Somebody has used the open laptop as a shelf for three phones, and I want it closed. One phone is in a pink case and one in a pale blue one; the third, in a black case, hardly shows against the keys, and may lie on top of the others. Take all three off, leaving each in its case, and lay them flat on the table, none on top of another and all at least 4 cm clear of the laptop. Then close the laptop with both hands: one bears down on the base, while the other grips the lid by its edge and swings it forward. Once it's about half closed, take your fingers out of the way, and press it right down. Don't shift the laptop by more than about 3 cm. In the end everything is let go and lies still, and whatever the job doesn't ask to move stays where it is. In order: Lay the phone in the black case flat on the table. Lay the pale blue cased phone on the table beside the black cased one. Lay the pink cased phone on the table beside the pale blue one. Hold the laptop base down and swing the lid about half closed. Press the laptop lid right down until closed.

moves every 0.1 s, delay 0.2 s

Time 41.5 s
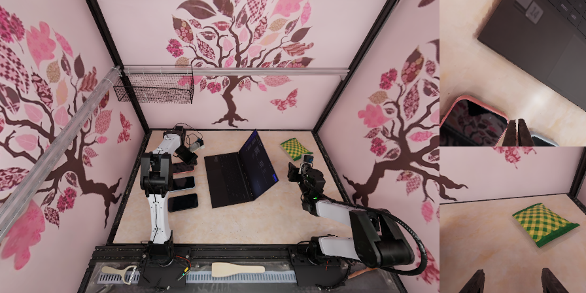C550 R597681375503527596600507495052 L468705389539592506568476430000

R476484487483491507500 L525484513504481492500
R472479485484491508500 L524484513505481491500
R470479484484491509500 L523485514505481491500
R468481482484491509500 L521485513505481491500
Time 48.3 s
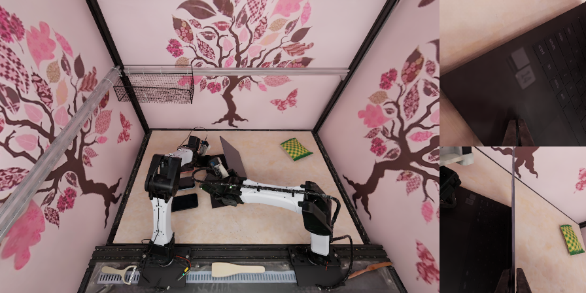C550 R513674359515547587581443517005 L488714393550582528585459467000

R493508500501502495496 L500513499
R493508500500502495496 L500513498
R492508500501502495496 L500513498
R493507500500502496496 L500513498
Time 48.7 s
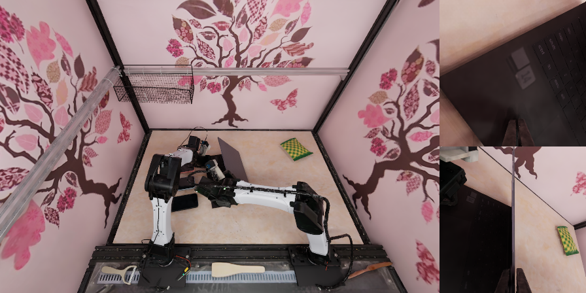C550 R510676359518545587577438516005 L488714393550582528585459467000

R496505500 L500513499
R498503500 L500513498
R499502500 L500513498
R499502500 L500513498
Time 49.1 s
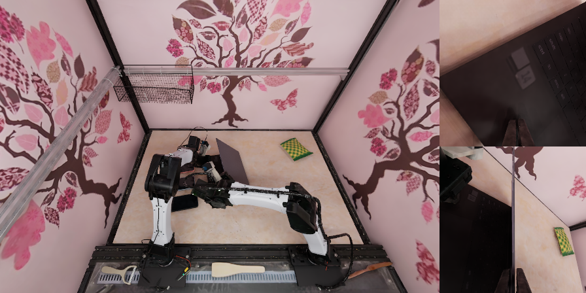C550 R509677359520543588574434516005 L488714393550582528585459467000

R499502500 L500513498
R499502500 L500513498
L500513498
L500513498
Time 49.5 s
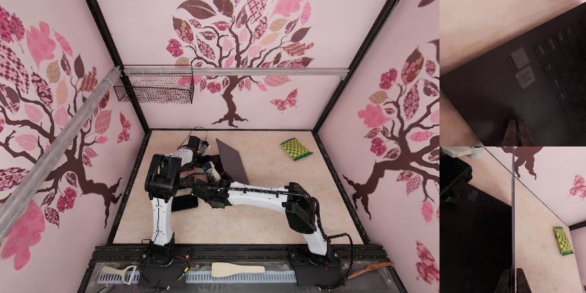C550 R508677359521544588574434516005 L488714393550582528585459467000

L500513498
L500513498
L499513498
L500513498
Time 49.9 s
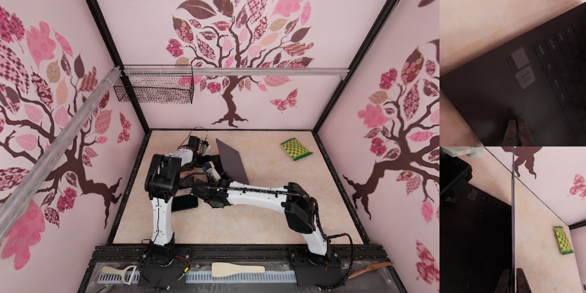C550 R508678359521544587574434515005 L488714393550582528585459467000

L500513498
R500501500500500501538 L500499498
R500501500500500501538 L500485498
R492489498500500501526 L487470498
R486475497500499500500 L474456497
R481466496499499505500 L462448497
R483465493497498508500 L454442498503501499500
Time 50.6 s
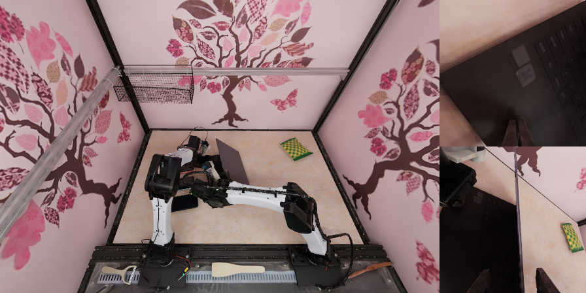C550 R506678359519546587580442514042 L487713392549583526586459468000

R499471492496497508500 L461449497503502499500
R512477494495497508500 L473459494502503498500
R531481499496497507500 L484468492501504498500
R542472503498498510500 L489470491501505497500
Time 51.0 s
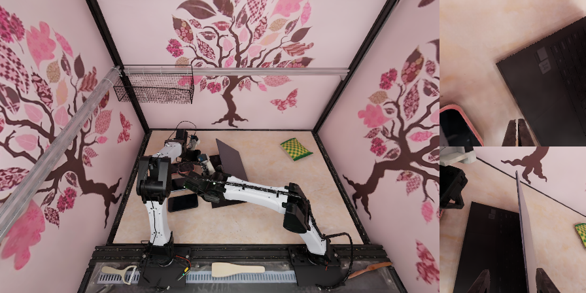C550 R499670359511550586589456514042 L472703394546584529588462471000

R536468506501498508500 L493470494503504497500
R532481508502498506460 L492469497504503497540
R528501506502496503460 L492469498504503497540
R529514503501496499481 L494468498504503497540
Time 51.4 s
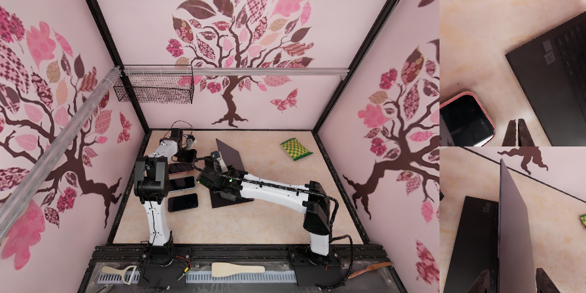C550 R510667359506555583593467515031 L468702392546585525587461470008

R524518505502496500500 L494468499505502497540
R518515509504496502500 L494469498504502497540
R514513508504496502500 L494470498504502497526
R498512504504497499500 L494469499504502497510
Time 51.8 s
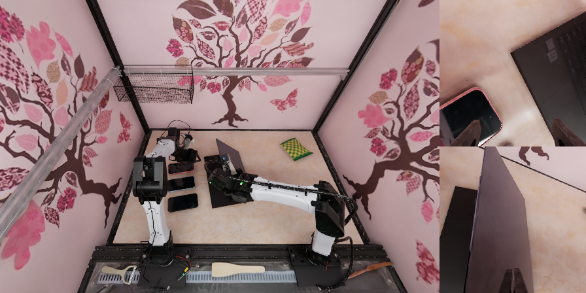C550 R517677360504557582594470516000 L465701392547585525587461470074

R488519500502498494500 L494469499504502497500
R485521498501498492500 L496470498504502497500
R482526496501498492500 L496472498504502496500
R481525494502498494500 L497472497504502496500
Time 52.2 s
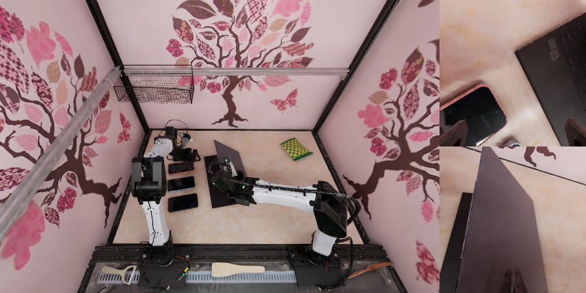C550 R514681361498556583596479516000 L463699392546585525587461469092

R483521495502499494500 L497472498504502497500
R483523495502499495500 L497472499504502497500
R483524496503499497500 L498471499504502497500
R485522497504499498500 L498472499504502497500
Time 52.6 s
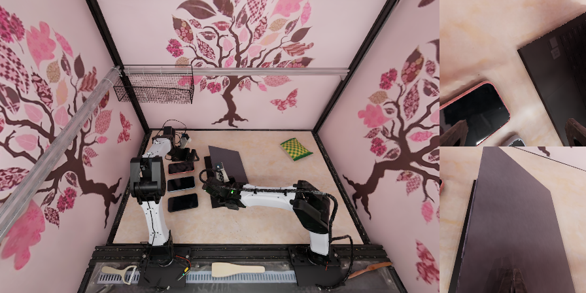C550 R507692359498558582596479517000 L461699392547585525587461469092

R486526497504499499500 L499474498504502497500
R488525498504499499500 L501475498504501497500
R489523499504499499500 L501476498503501497500
R492515499504498499500 L502476498503501497500
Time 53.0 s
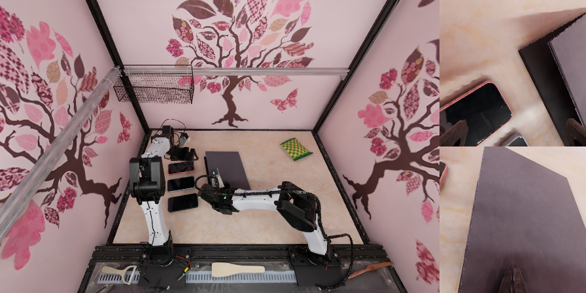C550 R502703358497558581597481517000 L460698392547585525587461469092

R495511499504498499500 L502476498503501497500
R497508499504498498500 L501477499504501497500
R500510499503498496500 L501482499503501498500
R503513498502498494500 L501491500
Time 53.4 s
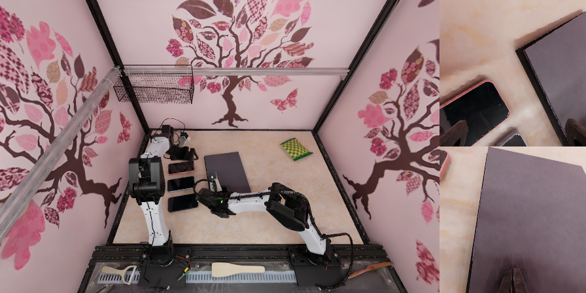C550 R499710358495558582598485516000 L461695392548584526586460468092

R504512497502498494500
R504510497502497494500 L500505499
R505511496502497493500 L500505499
R506514496501497492500 L500505500
